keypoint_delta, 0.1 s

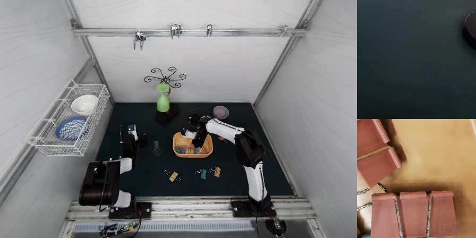R 121 835 486, -10 99 6, 41 -1 91, 16. L -247 778 512, -6 42 90, 99 -7 10, 88. Camera 880, 1 77 64, 100 -1 0

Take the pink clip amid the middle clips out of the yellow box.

R520485491431475546417476517 L500500500504499501495500500
